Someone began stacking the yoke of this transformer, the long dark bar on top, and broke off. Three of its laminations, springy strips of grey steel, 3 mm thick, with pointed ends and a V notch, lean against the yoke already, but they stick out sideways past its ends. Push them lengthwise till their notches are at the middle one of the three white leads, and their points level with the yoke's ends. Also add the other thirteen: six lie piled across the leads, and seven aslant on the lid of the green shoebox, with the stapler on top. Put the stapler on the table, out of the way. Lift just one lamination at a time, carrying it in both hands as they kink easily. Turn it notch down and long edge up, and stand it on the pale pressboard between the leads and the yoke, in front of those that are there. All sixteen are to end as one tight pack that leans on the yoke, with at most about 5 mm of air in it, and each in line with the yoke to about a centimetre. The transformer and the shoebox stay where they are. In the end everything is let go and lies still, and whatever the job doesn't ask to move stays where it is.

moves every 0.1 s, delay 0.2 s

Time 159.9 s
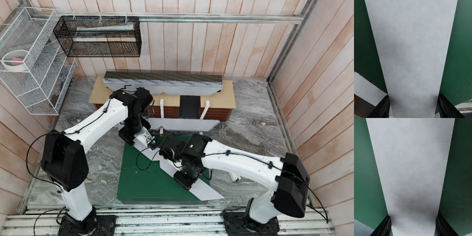C556 R512698314497600505562498578059 L462697354494600503436498423059

R500501500500500500492 L500501500499499500491
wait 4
R501499500 L500498499
R503497499500500499490 L500496498
R508486506504499493490 L500486504503499497490
R514476514508497488490 L500476509507497493490
R518460528517494481490 L500461519516495487490
R521449540525491476490 L499448528523492482490
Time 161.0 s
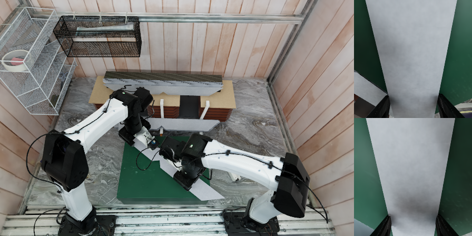C556 R513697314499600505562497578059 L462696354496600503436500423059

R518449551530488475490 L498444535529490480490
R516452557531486476490 L498447540530489479490
R511463567532484479490 L499460547531487480490
R505471575532482482490 L499468554532485480490
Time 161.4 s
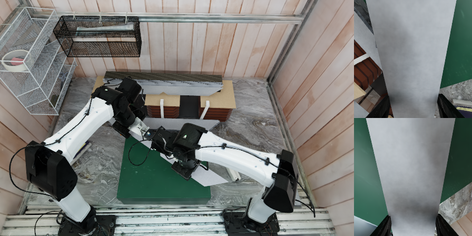C556 R514683327513595528553469579059 L460681362510596526444527422059

R504476582533481482490 L499472557534483481490
R500476587535481483490 L497470559535482481490
R498474589537482484490 L496466558537482483490
R496472590538482486490 L494462557538482484490
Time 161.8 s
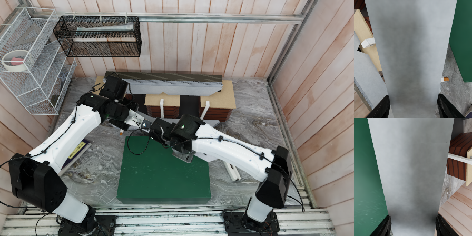C556 R516678347519582554535443574059 L457679374518584551462554425059

R494466589540482488490 L494459556539482485490
R493457588542482490490 L493456554540482486490
R493448585544482491490 L493452552542482486490
R493442583545483491490 L492451550542481487490
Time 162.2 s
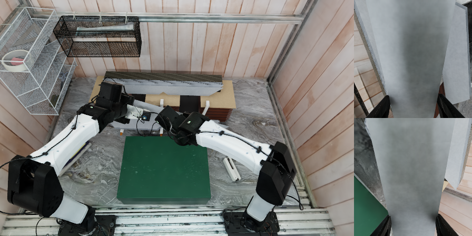C556 R516679372515562577519422560059 L454677388514565574479575438059

R494442579545484492490 L493454549542481489490
R495443575545484493490 L493458547541481490490
R496461570539486495490 L494471541536483492490
R495475564534487497490 L494480536531485494490
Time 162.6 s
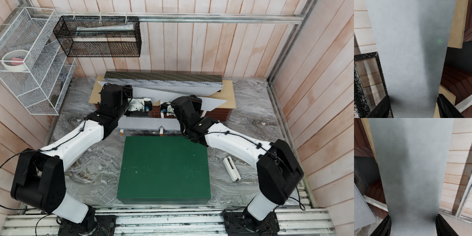C556 R516671394504532595505405532059 L452671402505536593492593464059

R498495549523492499490 L497498528521490496490
R501510535514496499490 L499512522513494498490
R501513522509499499490 L497515515508496498490
R502513516506500499490 L496515511505497499490
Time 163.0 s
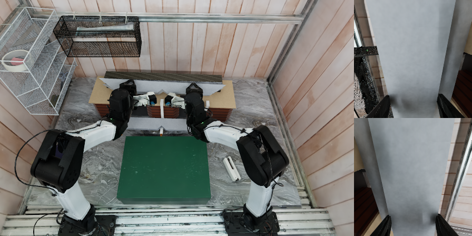C556 R518677410497516599501401516059 L453677412498520598496598480059

R501507512506500499490 L496510508504498499490
R501504511505500498490 L497506507504498499490
R500501510505500498490 L497504506504498500490
R500500510505500498490 L496503506504498500490
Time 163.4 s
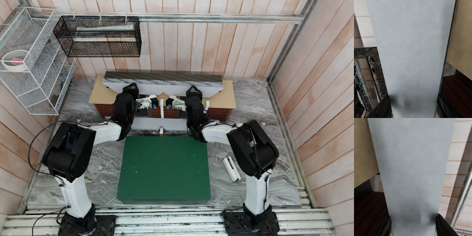C556 R518685413498517599501401517059 L454684414498521598496598479059

R500497509505500498490 L496499505504498500490
R501498509504500498490 L496500504503498500490
R500498508503500498490 L496500504
R500498507503500498490 L496500503
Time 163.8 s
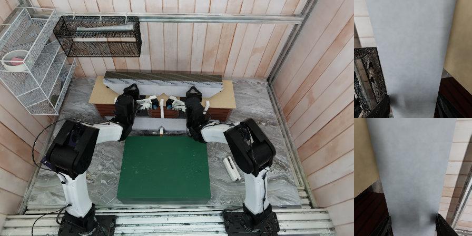C556 R518686414498515599501401515059 L454686415498519598497598481059

R500498507503500498490 L496500503
R500498507503500498490 L496500503
R500498507 L496500503
R499498506 L496500502
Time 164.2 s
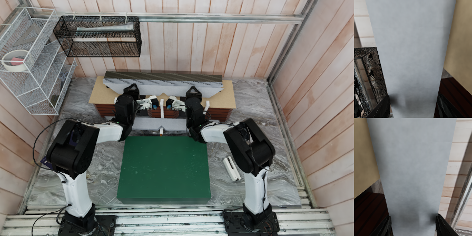C556 R518686414498514599501401514059 L454686415498519598497598481059

R499498504 L497500502
R499498502 L497500501
R500498501 L498500501
R500498501 L498500501
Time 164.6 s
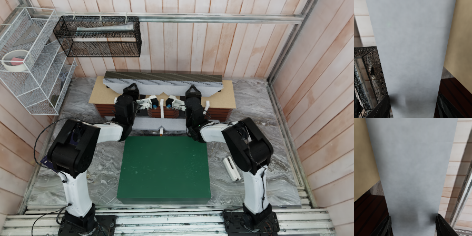C556 R518686415499513599500401513059 L453686416497517598497598483059

R500498500
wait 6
R500499500500499499533 L499500500500500501532
R500499500500499499533 L499500500500500501532
R501499500500500503521 L500498500501500500522
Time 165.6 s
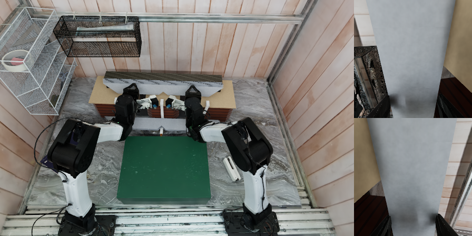C556 R518686416498513599496401512069 L453687416497519598497598481068

R501499500500501507500 L501491500504500499500
R501499500500501508500 L502488501505500498500
R501499500500501508500 L502488501505500498500
R501499498500501508500 L502489498505500498500
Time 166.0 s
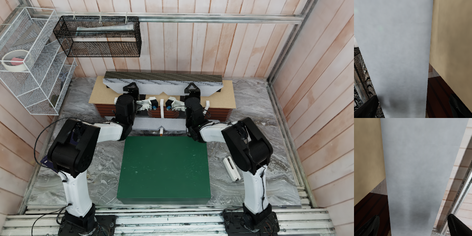C556 R518686416498513599493401513090 L452689416496522597495597478089

R501499495500501506500 L502491495504500498500
R500499489500501504500 L501494489
R500499484 L500497484
R501495482499501502500 L499494482499500499500
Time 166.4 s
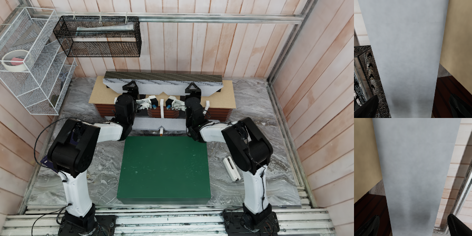C556 R518686415498513599497401513090 L452687416496519598496598481089

R499485482499500503500 L500484482499501499500
R499477477493501504500 L502477478493501498500
R500477471486502504500 L503480471486501499500
R501485467477502503492 L504490466476501499493
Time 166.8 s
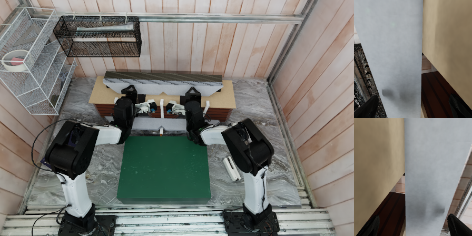C556 R518688411497518598496402518090 L451687412495522597495597478089

R501494466471502502492 L503500464469500500493
R502501466466502501491 L502507465464500500490
R503507462463501500495 L501510462462499501494
R503512459461500500493 L500515458460500501492
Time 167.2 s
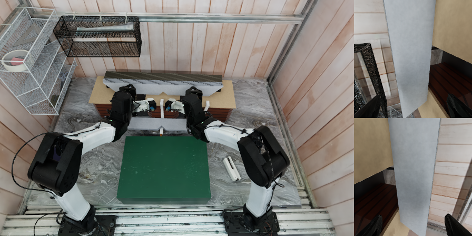C556 R518682405498537593501407537081 L451681405495541591496591458081

R504514456460500499495 L500518455458500501495
R505519458460500499500 L500524456458501500500
R506527461459500499500 L500530459457501500500
R506541464457500498500 L500543461455501501500
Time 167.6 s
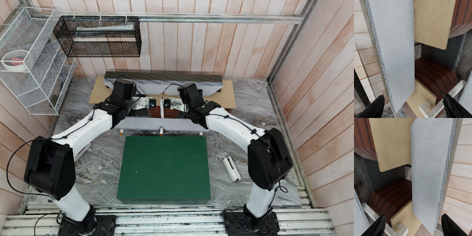C556 R516681398495564577502423564074 L452680398493567574496574433074

R509547465455500497500 L500549461454500501500
R509544464456500497500 L496545461455499501500
R507537464457500498500 L495538461457499500500
R506534465459500499500 L496535463458499500500
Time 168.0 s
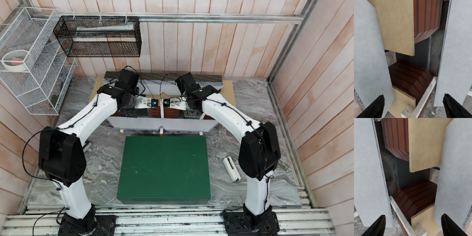C556 R516692394496587549502451587074 L453691394493589545494545411074

R506534466460500499500 L497535464459499500500
R508530467465500499500 L498531466464500500500
R507525469470499498500 L497525466469500500500
R507513470478499498500 L497513467477500499500
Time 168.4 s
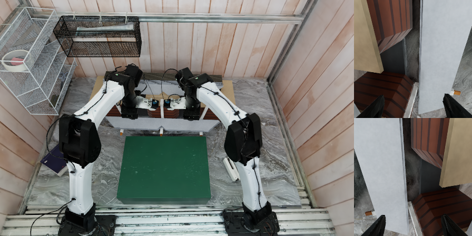C556 R516702392494598521503479598074 L453701393492598516495516401074

R505504474485498499500 L498503472484500499500
R505500476489498499500 L499499475489500499500
R504499481491498499500 L500498480491500499500
R505499483492499498500 L500498482492500499500
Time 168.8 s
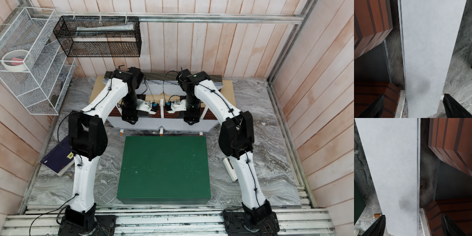C556 R516706389494599509503491600074 L452705389492600504496503400074

R505499484493499498500 L500498482492500499500
R504499487494499498500 L500498485493500499500
R503499491496499499500 L500498489495500499500
R501499494 L500498494
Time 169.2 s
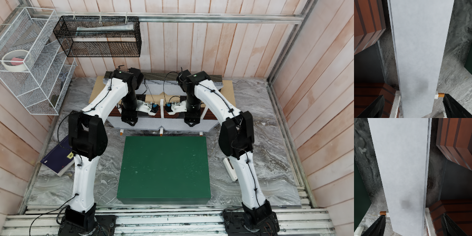C556 R517706386495600505503496600074 L452705386492600499496499400074

R500499497 L500499497
hold
hold
hold
